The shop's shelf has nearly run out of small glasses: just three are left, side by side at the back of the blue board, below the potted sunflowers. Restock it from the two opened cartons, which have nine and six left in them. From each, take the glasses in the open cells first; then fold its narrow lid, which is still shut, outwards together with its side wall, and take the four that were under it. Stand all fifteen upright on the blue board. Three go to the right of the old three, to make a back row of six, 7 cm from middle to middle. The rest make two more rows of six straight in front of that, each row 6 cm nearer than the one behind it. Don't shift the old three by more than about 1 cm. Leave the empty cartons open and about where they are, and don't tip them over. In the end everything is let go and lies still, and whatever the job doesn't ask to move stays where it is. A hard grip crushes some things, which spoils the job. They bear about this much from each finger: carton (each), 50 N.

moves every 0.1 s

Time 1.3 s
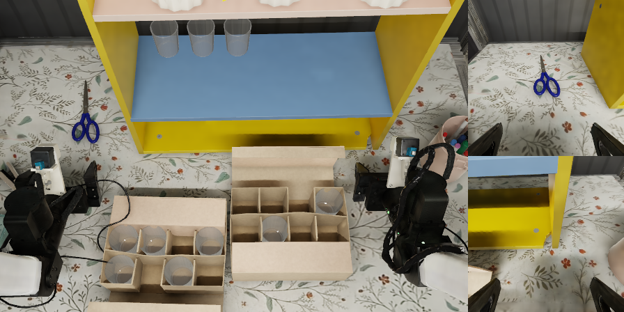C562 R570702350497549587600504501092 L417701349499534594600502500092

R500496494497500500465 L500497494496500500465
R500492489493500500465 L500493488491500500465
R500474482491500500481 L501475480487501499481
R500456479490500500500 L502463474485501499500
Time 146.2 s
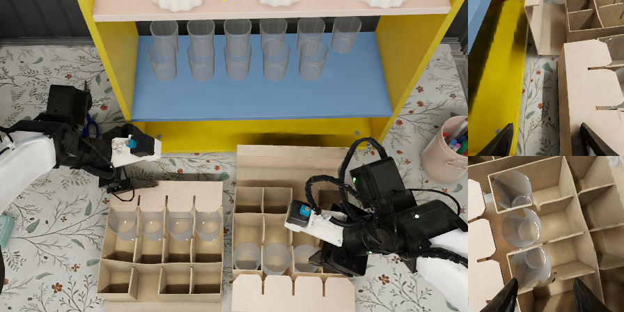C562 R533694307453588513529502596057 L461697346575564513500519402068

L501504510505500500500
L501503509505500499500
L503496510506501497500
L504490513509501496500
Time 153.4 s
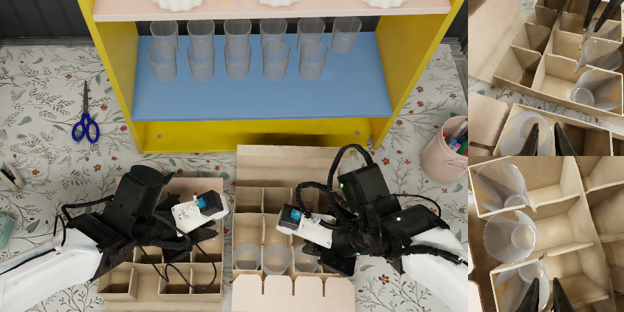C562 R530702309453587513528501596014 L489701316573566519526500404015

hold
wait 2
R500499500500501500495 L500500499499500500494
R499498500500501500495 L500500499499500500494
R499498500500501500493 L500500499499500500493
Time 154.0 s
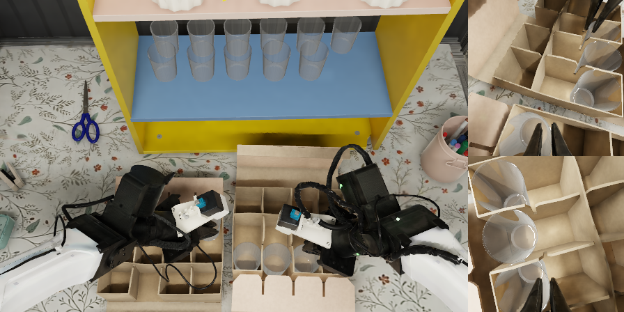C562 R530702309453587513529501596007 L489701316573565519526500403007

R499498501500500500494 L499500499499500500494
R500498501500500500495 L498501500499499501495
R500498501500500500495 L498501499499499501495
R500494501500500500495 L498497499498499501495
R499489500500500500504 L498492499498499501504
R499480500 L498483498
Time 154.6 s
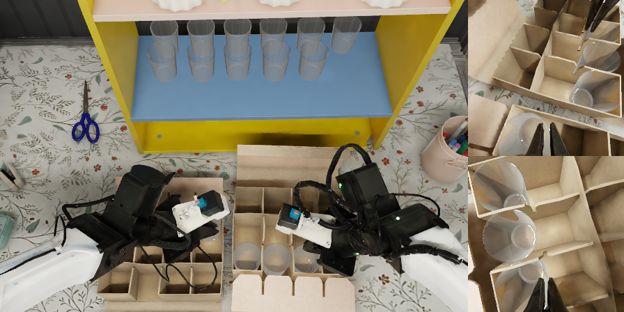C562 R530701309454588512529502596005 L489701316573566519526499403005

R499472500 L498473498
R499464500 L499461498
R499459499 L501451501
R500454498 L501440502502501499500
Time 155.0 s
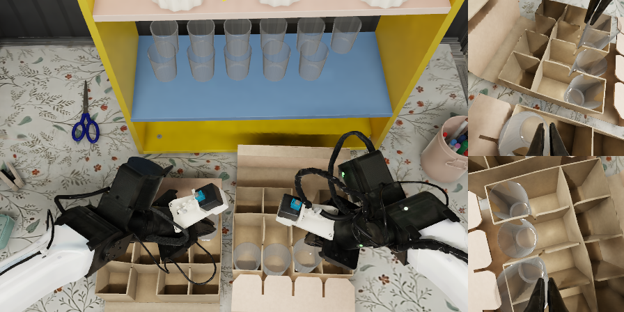C562 R530692310454588513529501596005 L488693315571568517527496404005

R501452496 L501436501
R511450497497505500500 L503434506500494500500
R521450497494510499500 L504436510497488501500
R540463517498523500500 L517435531500474498500
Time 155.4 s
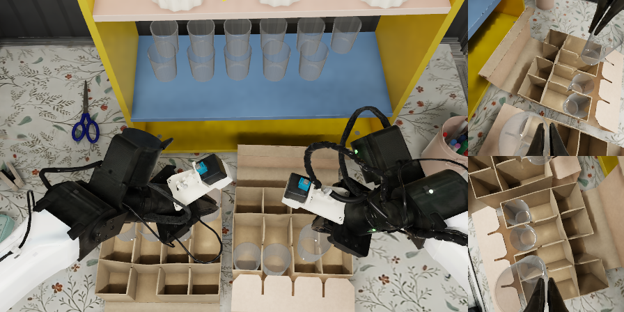C562 R531678311454588514531502595005 L490676318570568521531496405005

R554478536501533501500 L527435551503463495500
R564491544502539501500 L536445563505456494500
R566492548503540501500 L537455569506453494500
R565493552505541501500 L536466569508452493500
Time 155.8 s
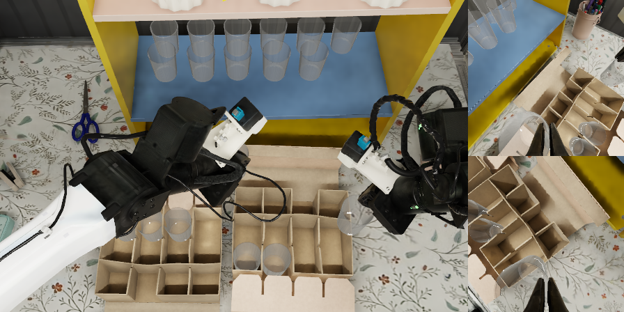C562 R553675323465589529569503573005 L504661334558567547564498423005

R566494556506541500500 L536471569510452493500
R556509554509534500500 L533480567511455494500
R547521552512527500500 L530486566511457496500
R528538538512515499500 L520492560509472496500
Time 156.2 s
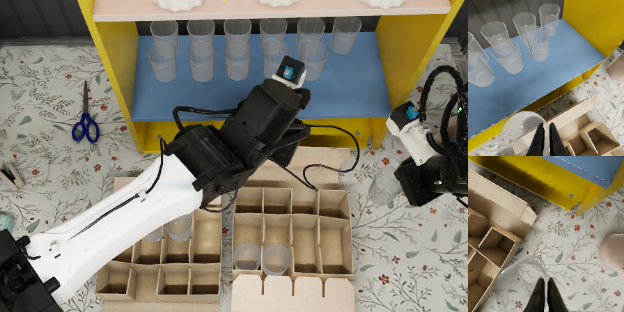C562 R569681335477588541589501546005 L520660353537562570588501453005

R515549526511506499500 L512495555507486496500
R506545516508502499500 L502497546505495497500
R504535513507501500500 L499495543505498497500
R504522511506501500500 L500494536504499498500
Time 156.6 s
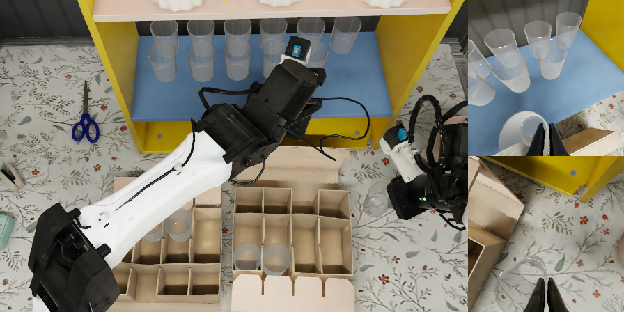C562 R571699335479589541590502543005 L522665366531560574592500461005

R503517506504501500500 L505494529503500499500
R503508505503501500500 L507497519503501499500
R503503506504501500500 L505499513503501499500
R503499508504501500500 L502499506503501500500
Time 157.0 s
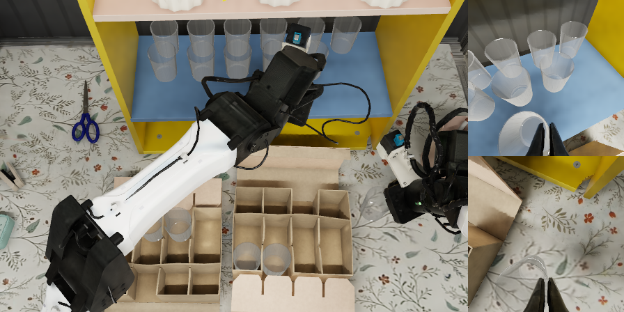C562 R571702335479589540590502543005 L523664371531559575593499462005

R503498507504501500500 L503499506503501500500
R503499506503501500500 L503499506503502500500
R503499505503501500500 L502499506503502500500
R503499504 L503499506
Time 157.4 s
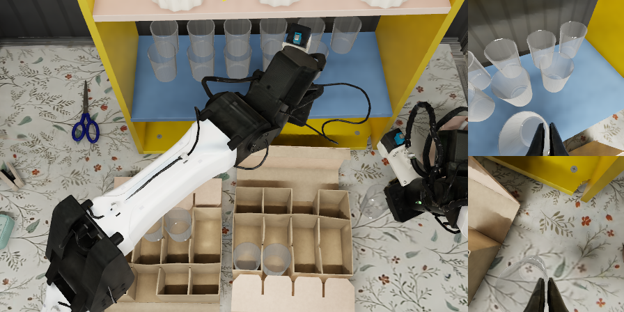C562 R571702336479588542590501543005 L523664371531559575592499462005

R502499503 L502499506
R501499502 L502499505
L501499504
L500499503
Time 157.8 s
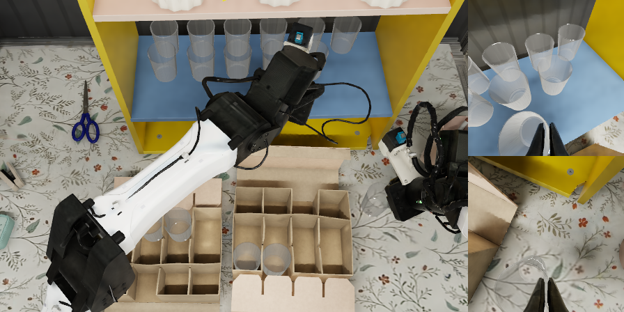C562 R571702337479588544591500542005 L524664372532557575592500460005

L499500502
hold
hold
hold
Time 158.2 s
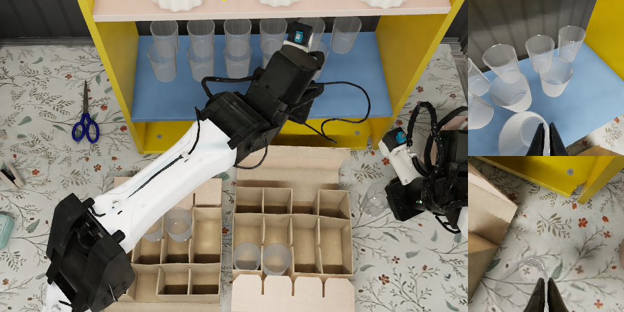C562 R572702337479588544591500542005 L524664373533556576592500460005

hold
R500496497499500500540 L500500499499499500514
R500491495498500501540 L500500499499499500510
R499486495498500501540 L498496497498499501506
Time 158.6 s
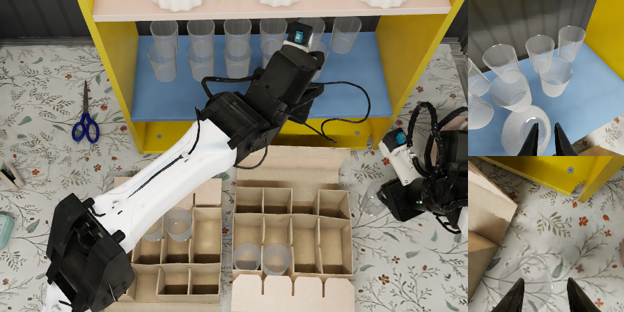C562 R572702337479588543591501542043 L524664373533556576592500460015

R499480496498499500529 L497492496497499502500
R496479499501500500521 L493485485500499499500
R493481499502500500507 L491479475503498496500
R488486496503501501500 L492481456502499497500
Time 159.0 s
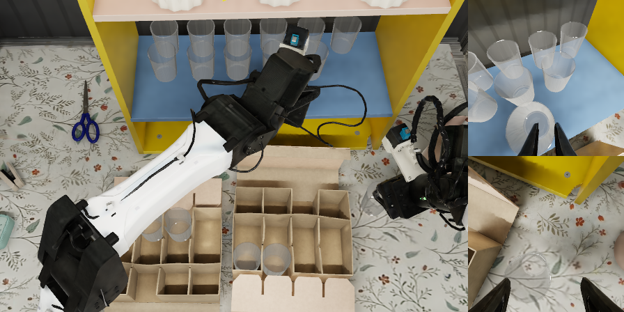C562 R572698337479588543591502541072 L522664371532557575592501461015

R485489494504501501500 L496477442501499499500
R483491500513499504500 L495478433503515496500
R485493506521497506500 L487479429505530493500
R490496514531496509500 L464488431504537494500
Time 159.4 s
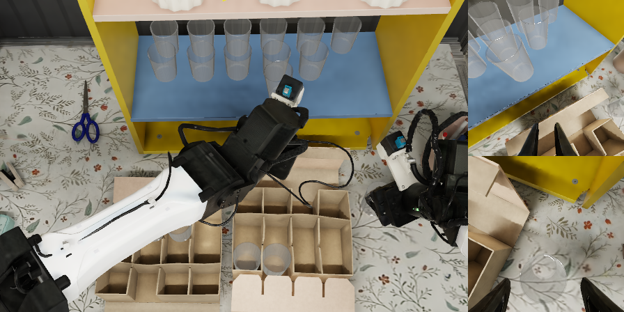C562 R567699335476583551591501541072 L516669347541563566584501446015

R491494522539495511500 L454488439504539494500
R495492523542496512500 L451495440504539495500
R496486523544496512500 L450506434502541497500
R497486520538496510500 L451512429501542499500
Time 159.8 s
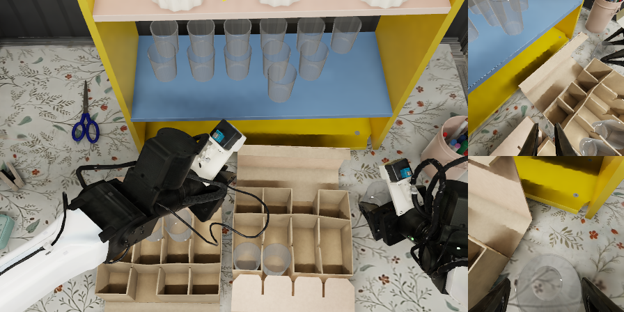C562 R567706335468564569591500542072 L496673331557565550567499426015

R497491515530497508500 L449514427501543499500
R497499507518498506500 L448516424501544499500
R498507500508499504500 L446520420500544499500
R499502500505499502500 L465526451503532499500
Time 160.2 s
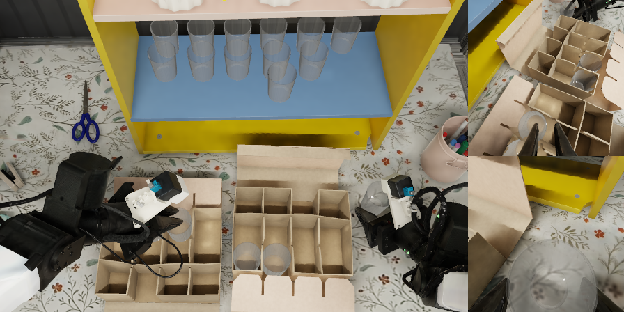C562 R566712334463551578591502542072 L472681313570566527536500407015

R499497502504499501500 L484530483506520499500
R498493503504499500500 L500533499502510499500
R498495502503499500500 L506530505499504499500
R498496501 L507514504
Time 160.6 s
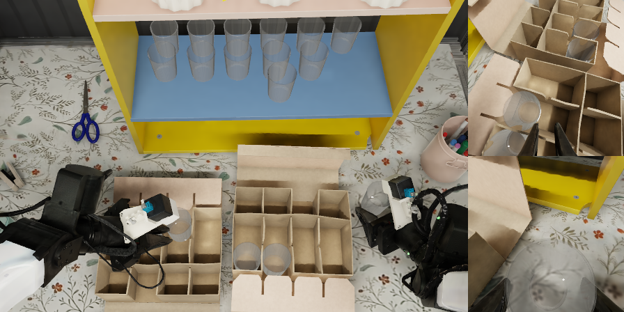C562 R566712335463550579591502541072 L469694311571569518527498404015

R498497501 L506501503501501497500
R498498501 L505493501502501496500
R498498500 L504493499501501497500
L504494497500501497500
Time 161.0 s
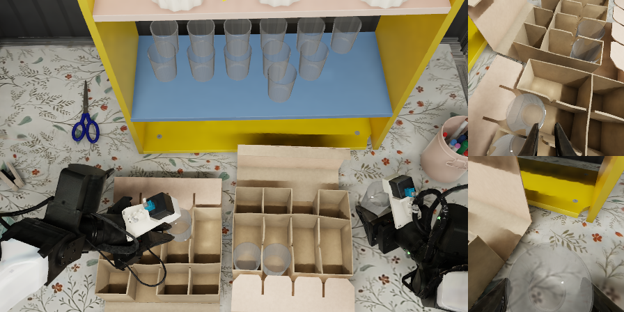C562 R566711335463549579591501542072 L470695312571568520527500404015

L504495496
L503495496
L502496496
L501497497
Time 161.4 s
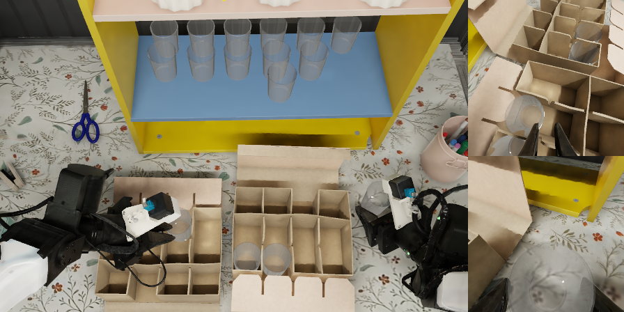C562 R566711335463549579591501542072 L470694312572566519527499404015

L501498498
hold
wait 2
L501502503501501500500
L502505506
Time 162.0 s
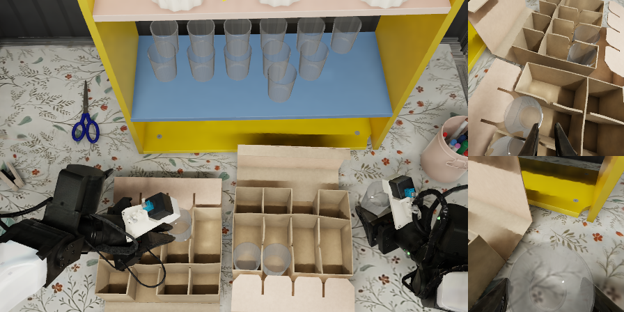C562 R566711335463549579591501542072 L470694312573566519526498404015

L506508510502500500500
L510512513
L511513512
L512513511
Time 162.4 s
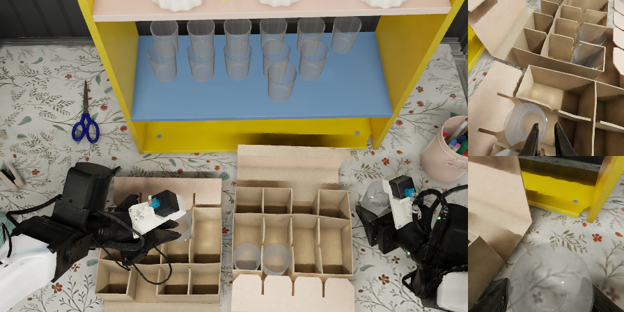C562 R566711335463548579591501542072 L473696314574565519526498403015

L509512509
L507512508
L503512505500499502500
L501511504
